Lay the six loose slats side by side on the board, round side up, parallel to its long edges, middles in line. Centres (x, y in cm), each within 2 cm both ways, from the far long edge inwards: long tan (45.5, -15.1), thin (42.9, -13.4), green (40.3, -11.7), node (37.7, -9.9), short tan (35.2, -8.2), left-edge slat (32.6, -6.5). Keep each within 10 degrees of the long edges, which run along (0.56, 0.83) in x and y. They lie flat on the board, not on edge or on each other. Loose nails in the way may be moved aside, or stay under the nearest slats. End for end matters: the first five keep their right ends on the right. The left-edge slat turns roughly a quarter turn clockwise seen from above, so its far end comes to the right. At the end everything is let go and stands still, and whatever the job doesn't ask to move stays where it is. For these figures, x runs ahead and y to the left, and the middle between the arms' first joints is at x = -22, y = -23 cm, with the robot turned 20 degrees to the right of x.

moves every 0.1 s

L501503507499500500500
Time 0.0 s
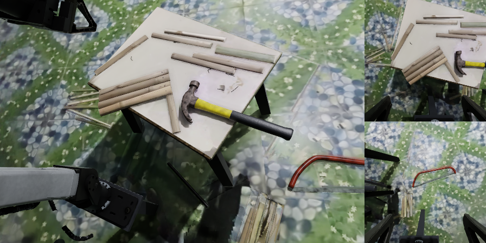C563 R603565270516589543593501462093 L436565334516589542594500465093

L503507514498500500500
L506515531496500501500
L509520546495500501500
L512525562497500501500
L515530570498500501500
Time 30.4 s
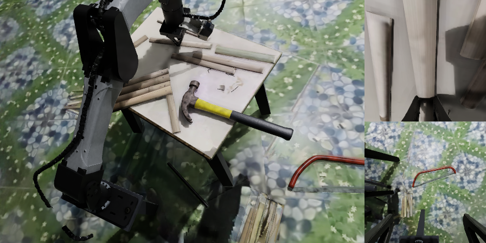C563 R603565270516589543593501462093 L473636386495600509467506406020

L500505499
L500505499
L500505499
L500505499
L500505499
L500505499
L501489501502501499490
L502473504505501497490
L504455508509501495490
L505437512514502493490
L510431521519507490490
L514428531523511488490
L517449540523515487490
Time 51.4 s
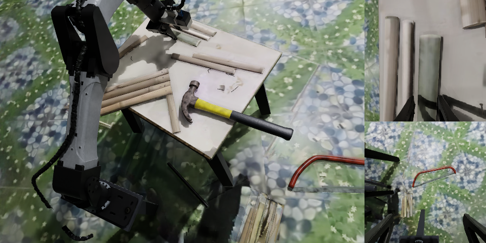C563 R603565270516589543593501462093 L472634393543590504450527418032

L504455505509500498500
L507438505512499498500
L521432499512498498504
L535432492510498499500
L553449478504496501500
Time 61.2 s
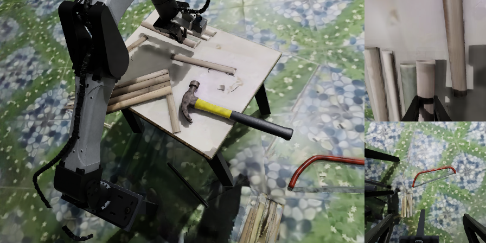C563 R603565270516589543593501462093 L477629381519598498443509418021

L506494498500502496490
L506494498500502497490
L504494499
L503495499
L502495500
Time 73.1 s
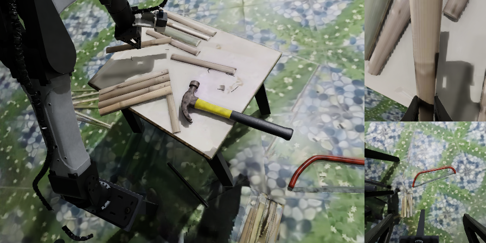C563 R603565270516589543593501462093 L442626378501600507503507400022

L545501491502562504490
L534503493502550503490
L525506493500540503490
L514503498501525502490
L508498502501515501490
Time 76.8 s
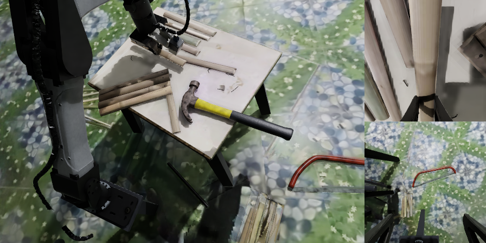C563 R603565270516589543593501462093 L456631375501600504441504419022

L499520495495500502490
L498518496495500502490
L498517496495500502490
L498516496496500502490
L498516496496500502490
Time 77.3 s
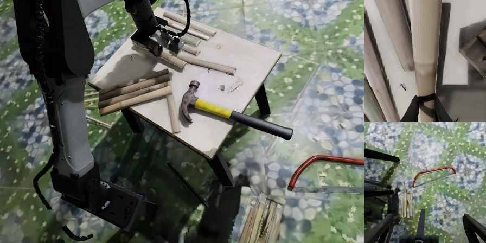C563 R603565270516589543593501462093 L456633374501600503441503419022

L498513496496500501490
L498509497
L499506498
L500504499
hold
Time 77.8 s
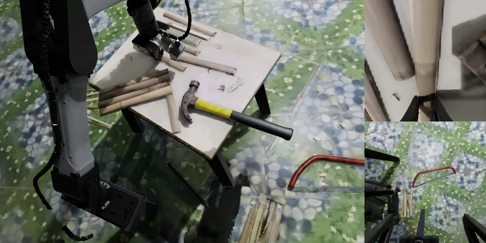C563 R603565270516589543593501462093 L456636373500600499441499419022

hold
hold
L501500501501500500514
L501499501501500500507
L500499501501500500505
hold
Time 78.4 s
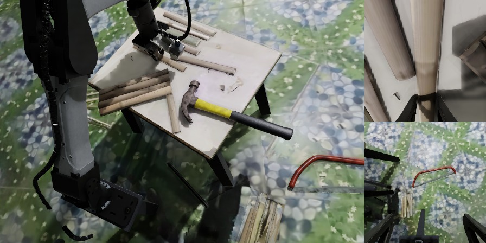C563 R603565270516589543593501462093 L456636374500600500441500419028

L501484503504500499500
L502469505507500498500
L506452507512499496500
L509434509516499495500
L525433504516496494507
L541442498513494493507
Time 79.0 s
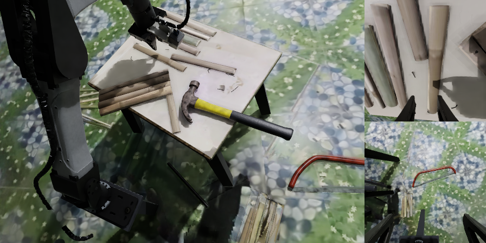C563 R603565270516589543593501462093 L458625375503600509442509419030

L558469488506492495505
L566489481500490496500
L563502476496488497500
L558512475494486499500
L542516477493487500500
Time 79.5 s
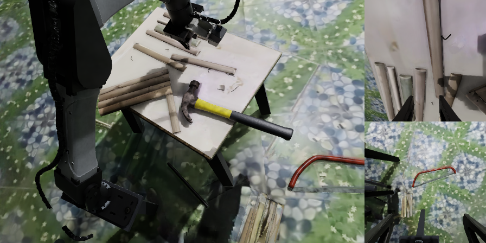C563 R603565270516589543593501462093 L486622368507599511448513416035

L530511481495488500500
L514503490497490500500
L505497497499493500500
L500496502500495499500
L499497502500496500500
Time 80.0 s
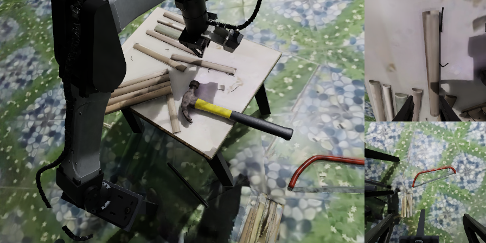C563 R603565270516589543593501462093 L493625363506600508453510412035

L499497501
L499497501
L499497502
L500497502
L500498502
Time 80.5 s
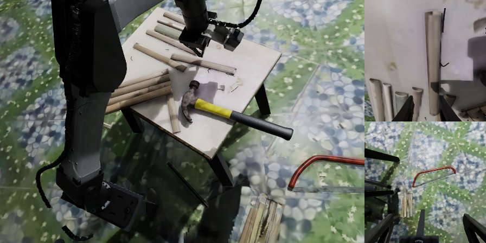C563 R603565270516589543593501462093 L493624363506599508455510411035

hold
hold
hold
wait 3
L498509498498497501500
L496519494496494502500
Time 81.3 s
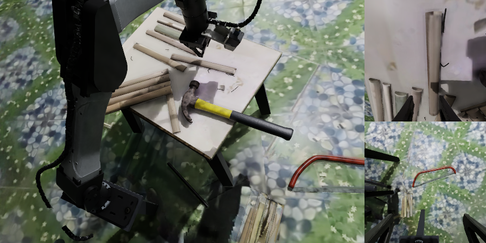C563 R603565270516589543593501462093 L493625363505600508457509410035

L495527493495495503500
L494531492494497504500
L496528494495498504500
L497522496496499503500
L498516497497499502500
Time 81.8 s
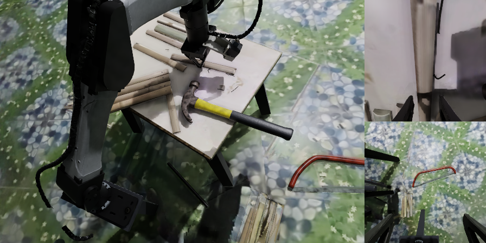C563 R603565270516589543593501462093 L491634361500600500460500408035

L498512497
L499510498499500501500
L499509498
L499509498
L498508498
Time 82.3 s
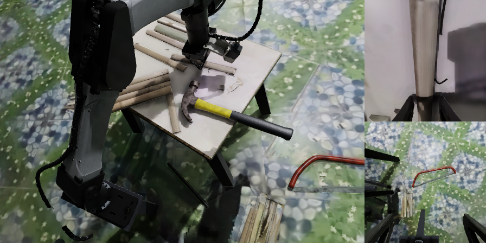C563 R603565270516589543593501462093 L491636361500600500460500408035

L498507497
L498507497
L498506497
L498506497
L498506497
L498506496
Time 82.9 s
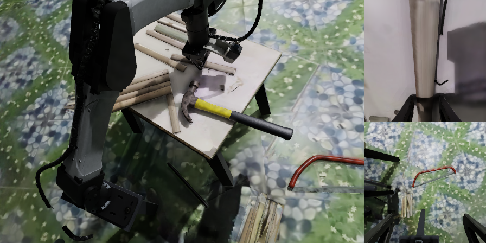C563 R603565270516589543593501462093 L491636361500600500460500408035

L497506496498500501465
L497505496498500501465
L498506496498500501482
L498505497498500501482
L498505497498500501482
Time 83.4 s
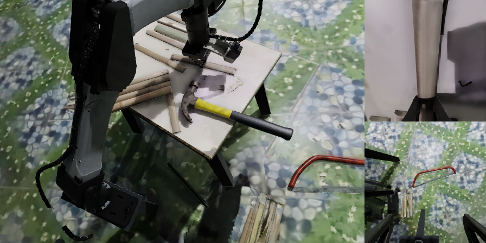C563 R603565270516589543593501462093 L491636361500600500460500408019

L498505497
L498505497
L498505497
L498505497
L498505497
L498505497
L498505497
L498506497
L500490500501500499490
L502476503505500497490
L501458507508501494490
L500441511512501492490
L488437523513504492490
L476440532513507493490
L459464540508511498490
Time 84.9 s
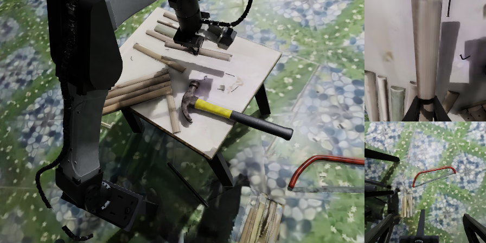C563 R603565270516589543593501462093 L486625367505599509459510409019

L449485542504513501490
L446499537501516503490
L447514530497517505490
L458517519495516505490
L470511513497514503490
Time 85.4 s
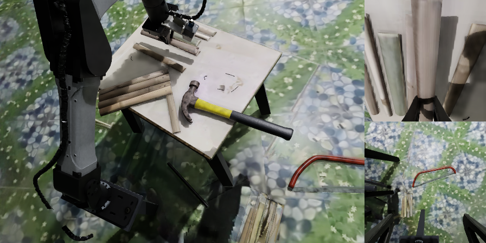C563 R603565270516589543593501462093 L465629381502600507449507414019

L486501506499511502490
L496494502500508501490
L501493501501506500490
L501494501500504500490
L501494500500503500490
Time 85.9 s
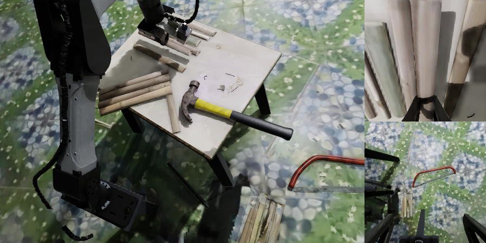C563 R603565270516589543593501462093 L462630382502600506443506418019

L501494500
L501494500
L501494501
L502495501
L501497500
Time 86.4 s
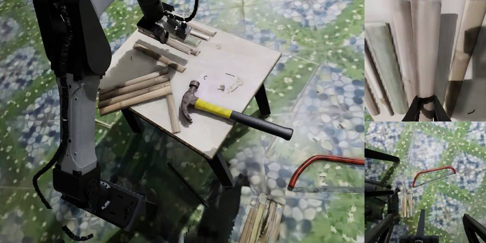C563 R603565270516589543593501462093 L462628382502600506442506419019

hold
L501502499
L501501499
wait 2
L500508499499499500490
L500515498497497501490
L499520497496497501490
L499523496495498501490
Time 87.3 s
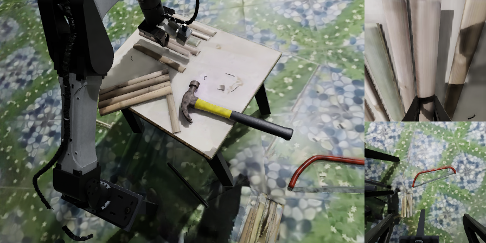C563 R603565270516589543593501462093 L462631382501600504442504419020

L499517497497498501490
L500511498
L500507499499498500490
L500506500
L501505500
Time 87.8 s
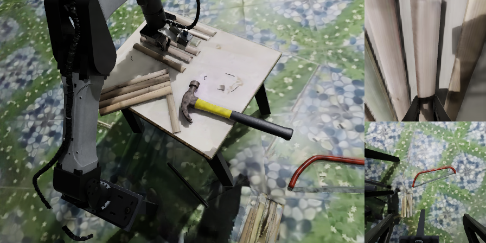C563 R603565270516589543593501462093 L462635381500600500442500418020

L501504500
L501503500
L501503500
L501503500
L500503500
L500503500
L500502500
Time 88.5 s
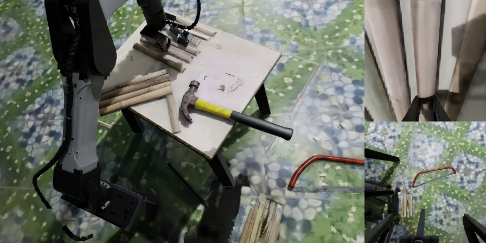C563 R603565270516589543593501462093 L462636381500600500443500418020

L500502499
L500502499
L500501499499500500514
L500501499499500500507
L500500499499501500506
hold
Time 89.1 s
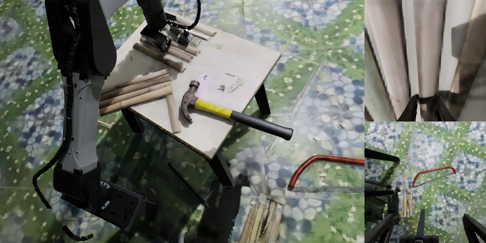C563 R603565270516589543593501462093 L462636381500600500444500417027

L501483502503501499500
L503467505507501498500
L502452506510500496500
L501437508513500494500
L494423505514498489540
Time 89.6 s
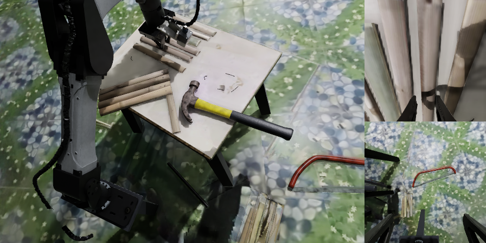C563 R603565270516589543593501462093 L462630381502600504444505417036

L487418500514496485540
L477422492511494480540
L471427488509493477528
L474435486509494476518
L480440484509496476505
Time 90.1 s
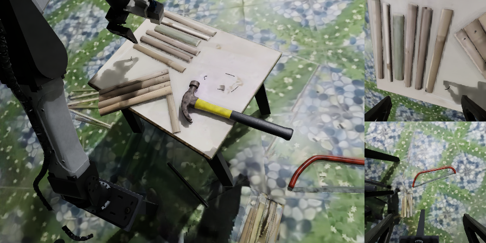C563 R603565270516589543593501462093 L450608376522597513457521412092

L490451485508498480500
L496457489508500483500
L502468495508502489500
L504475498507502492500
L504479501507502495500
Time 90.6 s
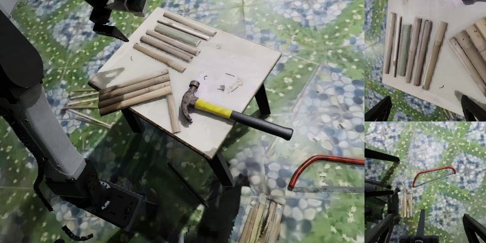C563 R603565270516589543593501462093 L447601372534593516464528411092

L503479502507502496500
L502478502507502497500
L501478501507502497500
L500480501506501498500
L500485502505501499500
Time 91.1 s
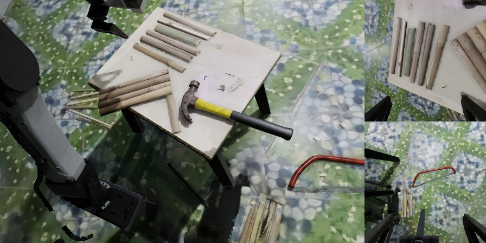C563 R603565270516589543593501462093 L448597372537591519463533413092

L500492502
L500498503
L500500503
L499501502
L499502501
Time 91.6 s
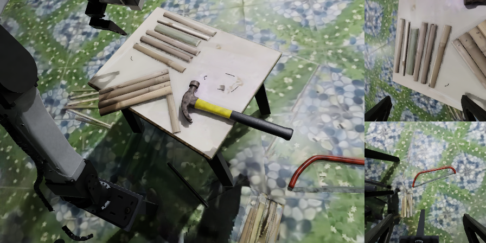C563 R603565270516589543593501462093 L448595372538590521463536414093

L499503501
L500502501
L500503500
L500503500
L500504500
L500503500
L500504500
L500504500
L500503500
L500503500
L500503500
L500502500
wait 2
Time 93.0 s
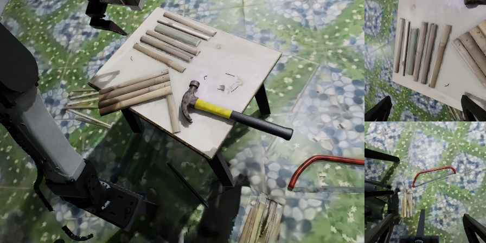C563 R603565270516589543593501462093 L448595373538590521463535414093

hold
hold
hold
hold
hold
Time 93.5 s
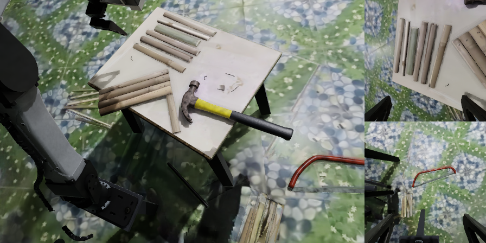C563 R603565270516589543593501462093 L448595373538590521463535414093

hold
hold
hold
hold
hold
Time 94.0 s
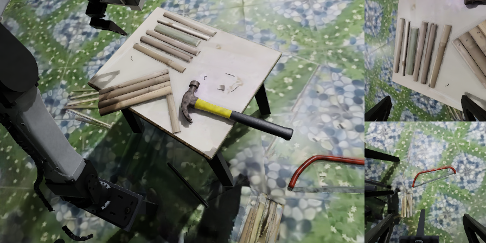C563 R603565270516589543593501462093 L448595373538590521463535414093

done
